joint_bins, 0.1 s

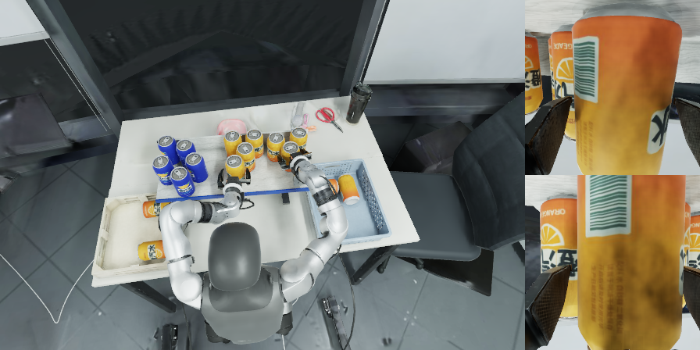R joints -83 -61 49 23 -92 -43 8, 466 -191 210, 85 17 -49, -20 98 0, 80. L joints -118 36 -122 -10 53 35 -57, 417 13 201, 96 -8 -27, 8 100 -2, 80. Camera -177 -47 1070, 55 -3 -84, -9 -100 -2

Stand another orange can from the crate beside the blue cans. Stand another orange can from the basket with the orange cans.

131 118 124 116 137 125 133 241 125 131 126 114 134 135 117 241
